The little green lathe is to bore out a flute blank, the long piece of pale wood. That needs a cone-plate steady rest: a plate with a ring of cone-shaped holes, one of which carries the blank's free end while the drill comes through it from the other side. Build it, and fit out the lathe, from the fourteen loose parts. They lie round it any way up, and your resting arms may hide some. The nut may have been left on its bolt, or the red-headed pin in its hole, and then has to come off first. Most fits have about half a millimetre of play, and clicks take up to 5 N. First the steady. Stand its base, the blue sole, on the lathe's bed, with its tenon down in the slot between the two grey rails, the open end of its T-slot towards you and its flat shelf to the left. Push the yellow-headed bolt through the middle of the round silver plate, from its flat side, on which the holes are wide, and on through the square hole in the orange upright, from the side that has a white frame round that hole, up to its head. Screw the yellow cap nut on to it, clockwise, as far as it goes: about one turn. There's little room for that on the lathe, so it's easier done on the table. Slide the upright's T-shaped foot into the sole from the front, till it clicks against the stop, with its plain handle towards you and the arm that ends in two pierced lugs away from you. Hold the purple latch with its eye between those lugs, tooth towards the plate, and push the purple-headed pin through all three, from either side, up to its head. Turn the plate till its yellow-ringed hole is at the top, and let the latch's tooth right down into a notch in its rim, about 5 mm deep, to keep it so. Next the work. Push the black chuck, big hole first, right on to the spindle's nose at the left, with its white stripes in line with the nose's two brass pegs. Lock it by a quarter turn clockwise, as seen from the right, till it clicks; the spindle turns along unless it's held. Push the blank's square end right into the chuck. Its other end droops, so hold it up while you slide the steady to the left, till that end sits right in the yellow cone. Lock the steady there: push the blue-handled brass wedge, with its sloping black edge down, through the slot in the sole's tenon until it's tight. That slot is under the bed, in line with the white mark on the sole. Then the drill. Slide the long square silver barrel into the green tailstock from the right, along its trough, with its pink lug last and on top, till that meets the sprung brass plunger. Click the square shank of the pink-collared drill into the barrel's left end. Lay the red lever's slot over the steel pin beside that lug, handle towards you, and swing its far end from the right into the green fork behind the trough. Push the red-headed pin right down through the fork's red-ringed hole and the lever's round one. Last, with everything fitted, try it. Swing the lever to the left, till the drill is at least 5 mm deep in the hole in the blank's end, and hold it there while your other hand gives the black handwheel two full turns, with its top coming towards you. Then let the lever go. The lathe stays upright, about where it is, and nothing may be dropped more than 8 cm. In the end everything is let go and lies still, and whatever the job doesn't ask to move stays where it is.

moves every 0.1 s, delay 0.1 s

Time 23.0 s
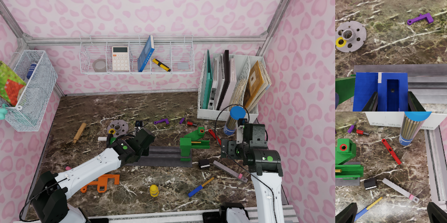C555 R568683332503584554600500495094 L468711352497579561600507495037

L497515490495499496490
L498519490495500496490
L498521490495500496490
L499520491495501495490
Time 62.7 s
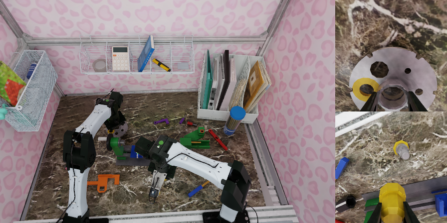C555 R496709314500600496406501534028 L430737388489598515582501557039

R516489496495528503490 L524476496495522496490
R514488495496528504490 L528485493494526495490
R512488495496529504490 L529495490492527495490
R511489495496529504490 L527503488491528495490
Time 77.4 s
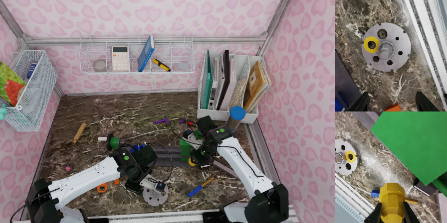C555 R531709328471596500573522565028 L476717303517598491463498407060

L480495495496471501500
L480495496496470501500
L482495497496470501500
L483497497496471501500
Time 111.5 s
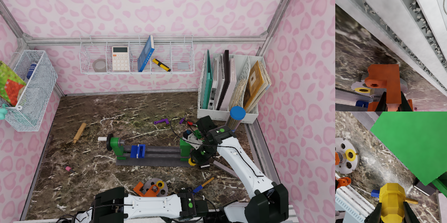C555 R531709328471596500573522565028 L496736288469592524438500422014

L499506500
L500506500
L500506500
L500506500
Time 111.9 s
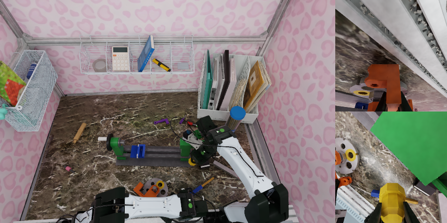C555 R531709328471596500573522565028 L496737288469592524438500422014

L500505500
L500503500
L499502500
L500502500
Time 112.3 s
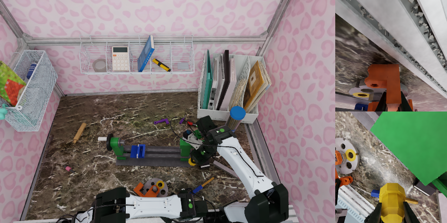C555 R531709328471596500573522565028 L496738288469592524438500422014

hold
hold
hold
R491495498503493499490
R481490496505485497490
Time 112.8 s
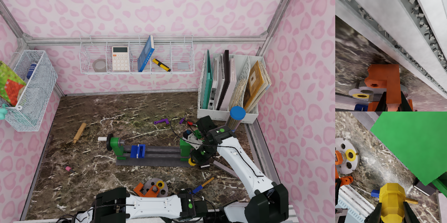C555 R531709328471596500573522565028 L496738288469592524438500422014

R470478492508479497490
R463468490510476498490
R465469487509476499490
R469474484508476498490
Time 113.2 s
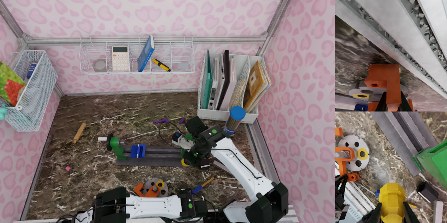C555 R521702325471596502557515580028 L496738288469592524438500422014

R475486484506476496490
R478493485505475496490
R481500488504475496490
R482503490504474496490
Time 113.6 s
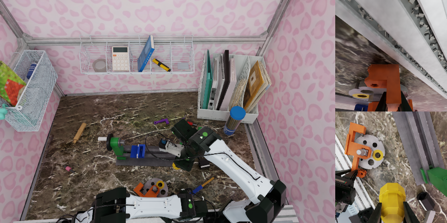C555 R512697320472596500536510593028 L496738288469592524438500422014

R483505491504473496490
R483506491505472496490
R484508492505472496490
R485509493505472496490
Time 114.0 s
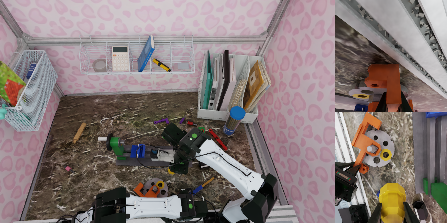C555 R507700316477597496511507599028 L496738288469592524438500422014

R485510494504472497490
R485510495504472497490
R485511495504471497490
R485511495504471498490
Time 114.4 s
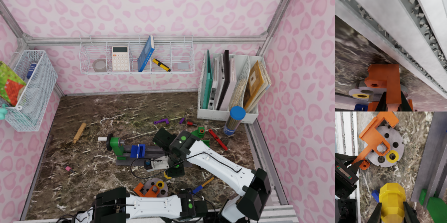C555 R503704314483598492485505599028 L496738288469592524438500422014

R485511495505471498490
R486510495505471498490
R485510495505471498490
R486510495504471498490
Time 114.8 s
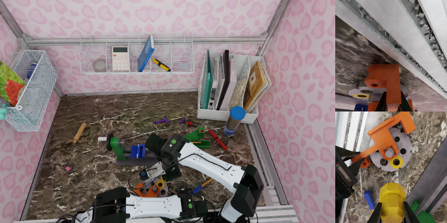C555 R499708312488599491459504591028 L496738288469592524438500422014

R486509496504471497490
R486508495504471497490
R486507495505471497490
R487507494505471497490
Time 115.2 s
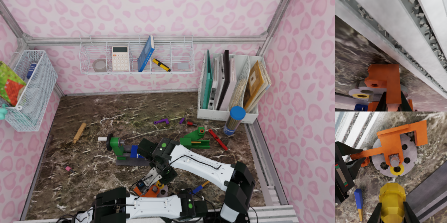C555 R494711310494599491436503577028 L496738288469592524438500422014

R487505494505471497490
R487504494505473497490
R490503496505479498490
R493503497504483498490
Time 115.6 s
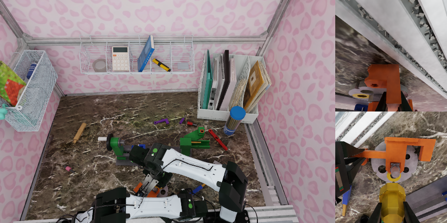C555 R490713307498600494418501557028 L496738288469592524438500422014

R494504498504486498490
R492505498504488498490
R491506497503488499490
R491506497503488499490
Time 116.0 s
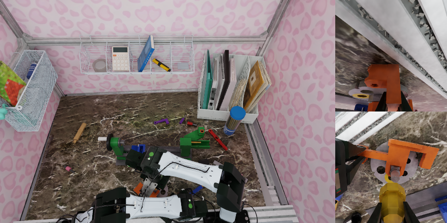C555 R488714306500600497411501546028 L496738288469592524438500422014

R493504499503491500490
R495503499502494499490
R497502500502496499490
R498502499501497499490
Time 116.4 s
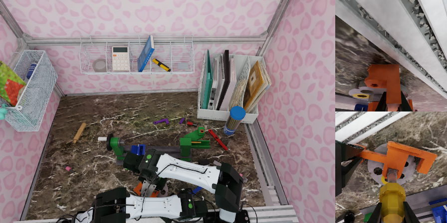C555 R487715306500600499409500540028 L496739288469592524438500422014

R498501499501497499490
R498501499
hold
hold
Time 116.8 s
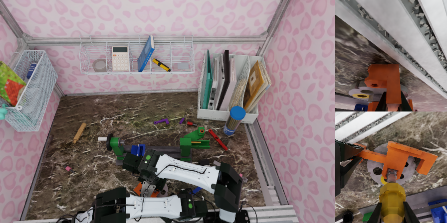C555 R486715306500600500408500539028 L496739288469592524438500422014

hold
hold
hold
hold
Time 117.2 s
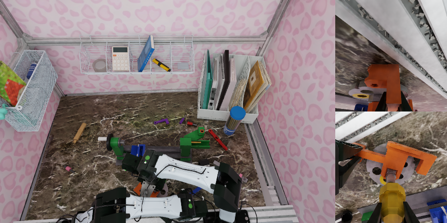C555 R486715306500600500407500538028 L496739288469592524438500422014

hold
R501502499
R502504499
R502506499
R502508498
R502509498499500499490
R503510498
R502508498
R502508498
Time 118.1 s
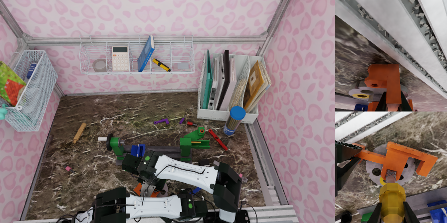C555 R486717306500600500407500538028 L496739288469592524438500422014

R502506498
R502506499
R503506498
R503506498
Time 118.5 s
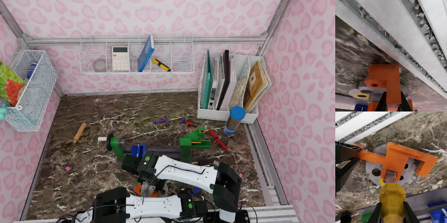C555 R486717305500600500407500538028 L496739288469592524438500422014

R502504499
hold
hold
hold
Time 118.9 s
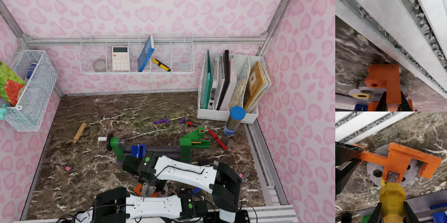C555 R487718305501600500407501538028 L496739288469592524438500422014

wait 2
R500502499
R500503499
R500504499
R500505500
R499505500
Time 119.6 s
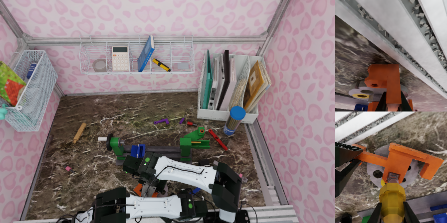C555 R487719305501600500407501538028 L496739288469592524438500422014

R499504500
R499504500
R499505500
R499503500
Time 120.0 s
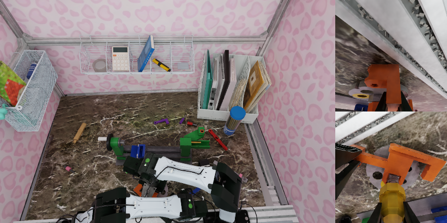C555 R487721305501600500407501538028 L496739288469592524438500422014

hold
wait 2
R499503500
R499506500
R500508500
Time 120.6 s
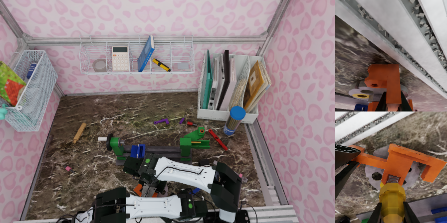C555 R487721305501600500407501538028 L496739288469592524438500422014

R500509500
R500508500
R499508500
R500509500
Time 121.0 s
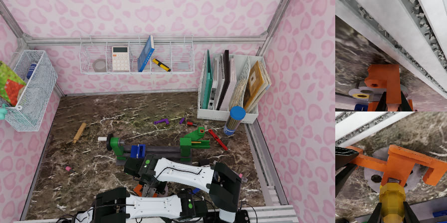C555 R487724305501600500407501538028 L496739288469592524438500422014

R500510500
R500510500
R500510500
R500510500
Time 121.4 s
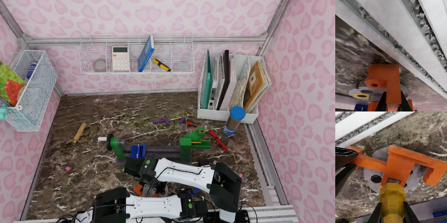C555 R487724305500600500407500538028 L496739288469592524438500422014

R501510500
R501510499
R501510499
R501510499
R501510499
R501510500
R501510499
R502510499
R501510499
R501510499
R501510500
R501510500501500499490
R502510500501517499490
R502510500501534499490
R501509500500548499490
R501506501500556499490
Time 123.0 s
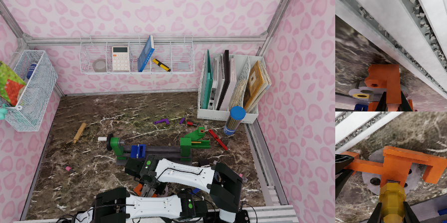C555 R487725305499600500414499552028 L496739288469592524438500422014

R501501501501560499490
R501500501501562500490
R501499501501563500490
R501499501501564500490
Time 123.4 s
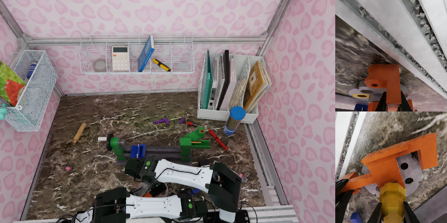C555 R487726305500600500453500588028 L496739288469592524438500422014

R501498501501564500490
R501498501501564500490
R502498501501564500490
R502498502501564499490
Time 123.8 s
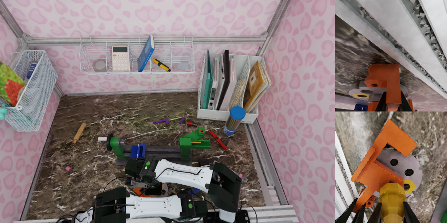C555 R488726304500600500510500599028 L496739288469592524438500422014

R501497502501564500490
R501496502501564500490
R501496501501564500490
R502496502501564500490
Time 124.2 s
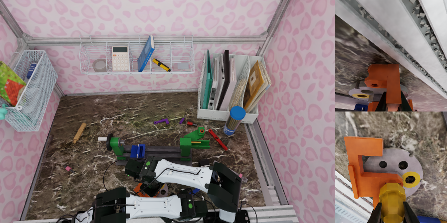C555 R488727303500600499564500577028 L496739288469592524438500422014

R502495502501565500490
R502495502501565500490
R502494502501565500490
R502494502501565499490
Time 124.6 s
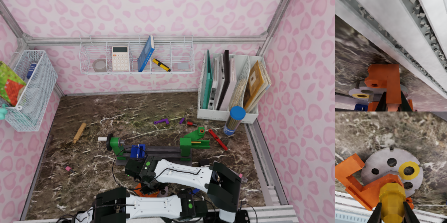C555 R487727302500600499596500528028 L496739288469592524438500422014

R502494502501565499490
R502493502501564499490
R503493502501564499490
R503492502501564500490
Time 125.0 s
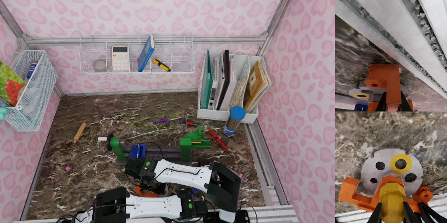C555 R486727302500600499595500470028 L496739288469592524438500422014

R503492502501548499490
R503492502501531499490
R503492502501517499490
R503492502501510499490
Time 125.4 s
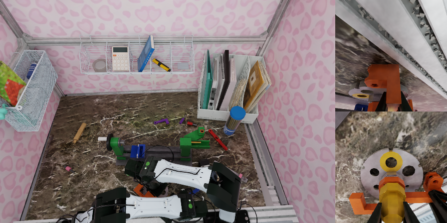C555 R486727302500600499575499434028 L496739288469592524438500422014

R503492502501507500490
R503491502502505500490
R503492502501503500490
R503492502
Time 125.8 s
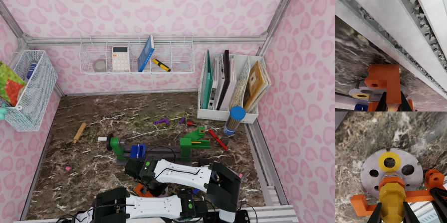C555 R486727302500600499570499429028 L496739288469592524438500422014

R503492502
R502492501
R502493500
R502494500
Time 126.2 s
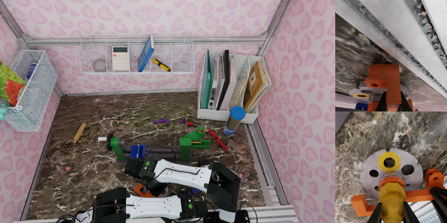C555 R486727303500600500570500428028 L496738288469592525438501422014

R502494499
R502495499
R501495499 L499501499
R501496499 L499502499
R501496499 L499502499
R502496499 L500502498
R502496499 L499502498
R502496499 L500502498
R501497498 L500502498
